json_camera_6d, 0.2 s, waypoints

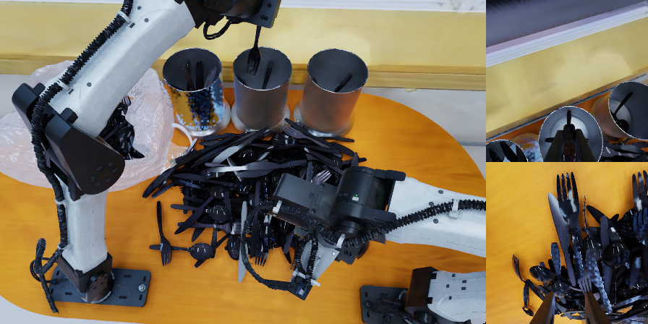R 145 138 627, 5 33 94, -86 -47 21, 26. L 36 -285 616, 35 -32 88, 90 37 -23, 11. Camera 711, -2 -49 -87
{"right": {"position": [0.145, 0.138, 0.627], "rotation": [-0.513, 0.819, -0.257, -0.857, -0.470, 0.214], "gripper": 0.026}, "left": {"position": [0.036, -0.285, 0.616], "rotation": [0.249, -0.875, -0.416, 0.902, 0.365, -0.229], "gripper": 0.011}}

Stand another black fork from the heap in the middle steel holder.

{"right": {"position": [0.156, 0.145, 0.630], "rotation": [-0.498, 0.829, -0.255, -0.861, -0.436, 0.263], "gripper": 0.025}, "left": {"position": [0.041, -0.292, 0.612], "rotation": [0.244, -0.857, -0.453, 0.898, 0.377, -0.229], "gripper": 0.000}}
